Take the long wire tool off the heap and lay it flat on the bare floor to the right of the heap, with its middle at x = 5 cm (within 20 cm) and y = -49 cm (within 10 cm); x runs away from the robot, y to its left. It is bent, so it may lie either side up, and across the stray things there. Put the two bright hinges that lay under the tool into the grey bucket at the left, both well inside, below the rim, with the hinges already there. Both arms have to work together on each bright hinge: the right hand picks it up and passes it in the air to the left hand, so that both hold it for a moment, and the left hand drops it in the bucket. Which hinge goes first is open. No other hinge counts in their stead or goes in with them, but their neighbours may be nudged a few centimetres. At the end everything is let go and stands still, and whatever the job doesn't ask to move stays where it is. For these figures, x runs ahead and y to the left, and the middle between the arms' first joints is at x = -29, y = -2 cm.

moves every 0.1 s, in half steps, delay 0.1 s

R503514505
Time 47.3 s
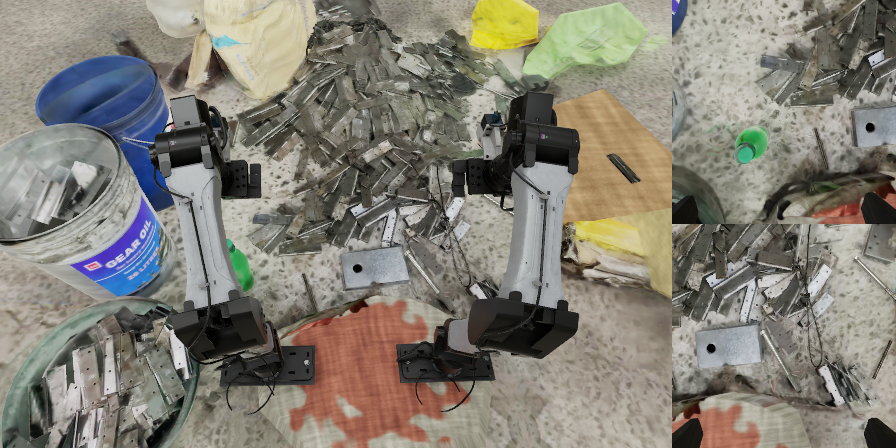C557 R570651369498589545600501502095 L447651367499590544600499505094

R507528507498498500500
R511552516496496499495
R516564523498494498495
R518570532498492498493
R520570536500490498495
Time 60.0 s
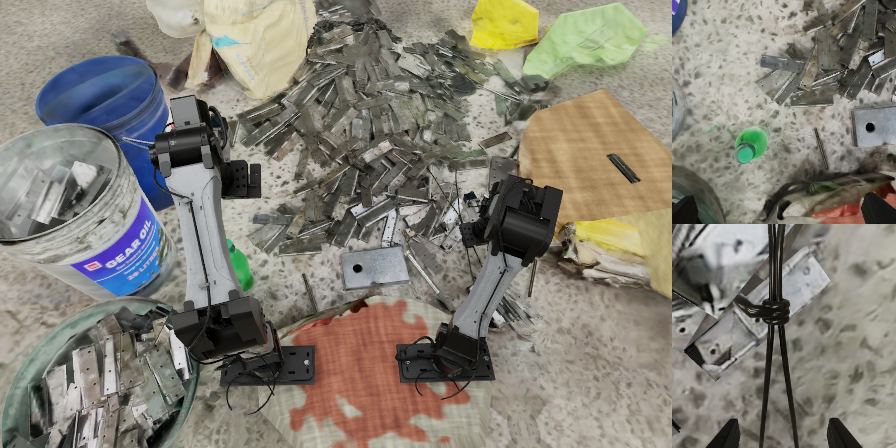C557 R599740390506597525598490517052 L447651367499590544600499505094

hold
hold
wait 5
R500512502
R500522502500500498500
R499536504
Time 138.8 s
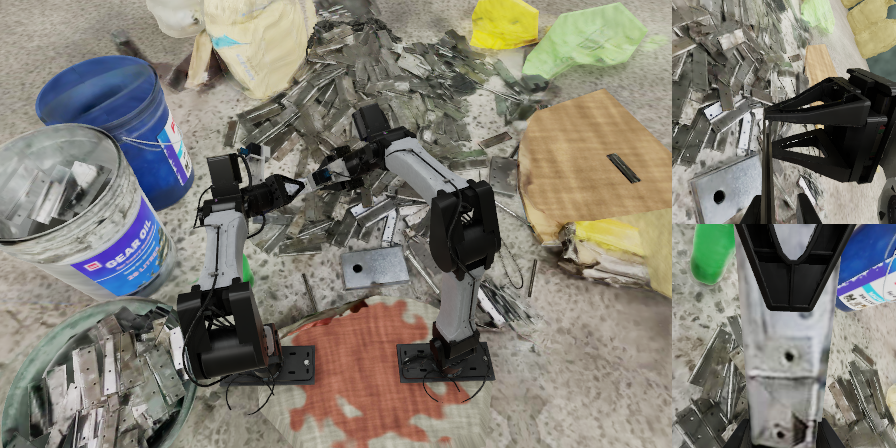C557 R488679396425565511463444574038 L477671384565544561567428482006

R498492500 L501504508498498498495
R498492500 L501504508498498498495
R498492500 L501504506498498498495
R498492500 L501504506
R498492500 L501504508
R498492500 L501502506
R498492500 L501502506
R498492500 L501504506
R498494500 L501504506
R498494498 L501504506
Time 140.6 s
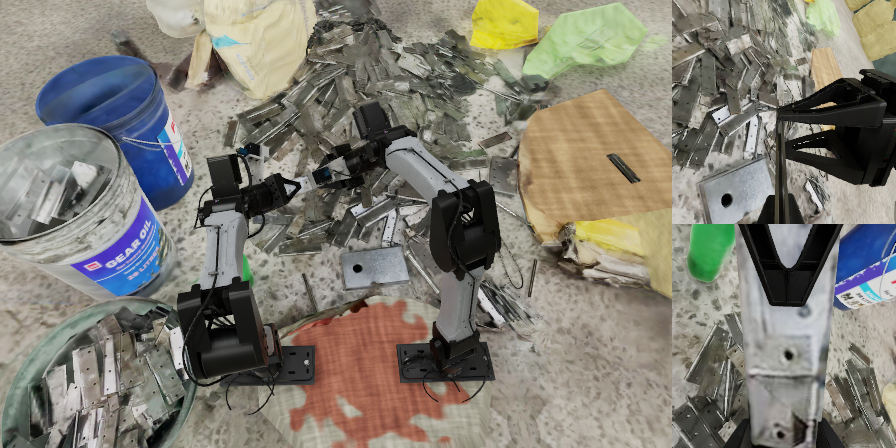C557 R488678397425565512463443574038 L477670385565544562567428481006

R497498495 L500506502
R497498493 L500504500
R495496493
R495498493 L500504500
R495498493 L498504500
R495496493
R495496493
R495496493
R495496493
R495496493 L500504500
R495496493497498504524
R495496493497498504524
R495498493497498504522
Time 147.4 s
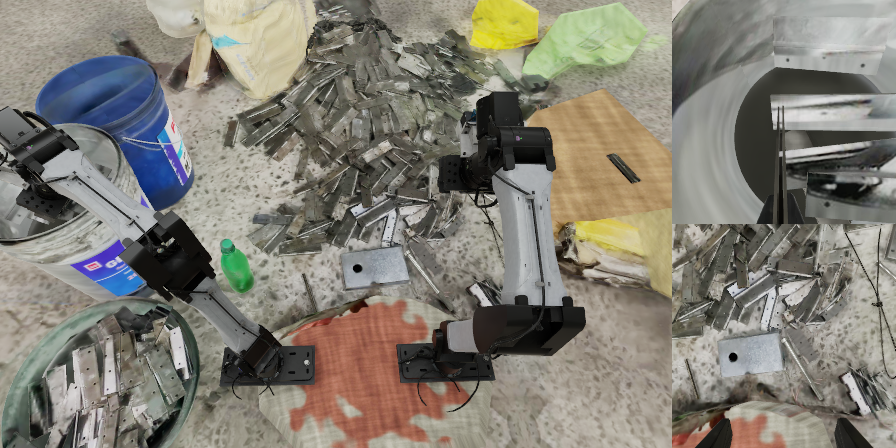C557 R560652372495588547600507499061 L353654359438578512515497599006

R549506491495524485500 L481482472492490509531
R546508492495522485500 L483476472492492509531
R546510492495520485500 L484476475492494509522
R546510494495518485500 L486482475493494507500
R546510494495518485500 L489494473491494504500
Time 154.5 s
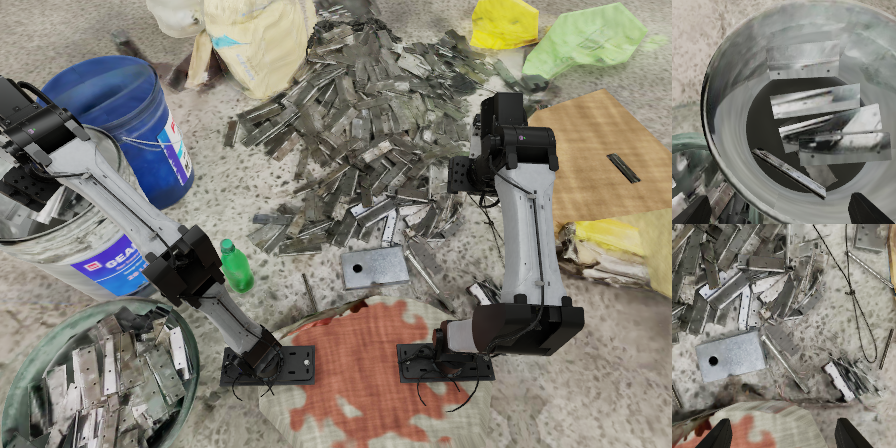C557 R566652371505589545599500489061 L365633355433571519528500596079

L500496498
L500496498
L500496498
L500496498
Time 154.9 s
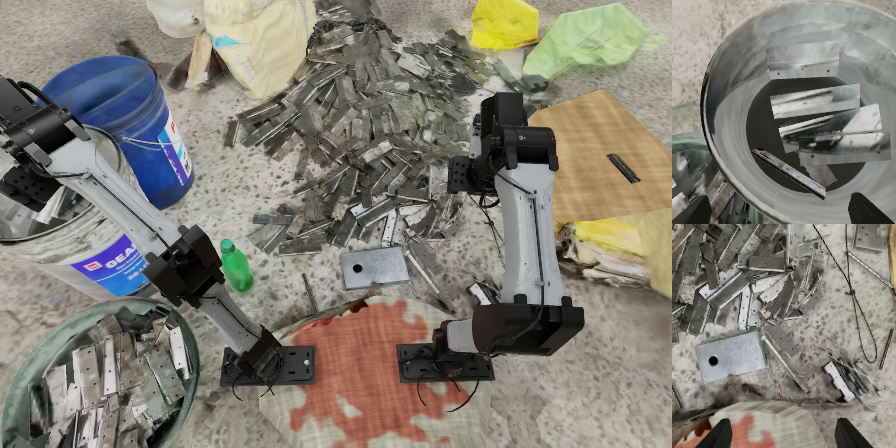C557 R566652371505589545599500489061 L365633355433571519528500596079

done
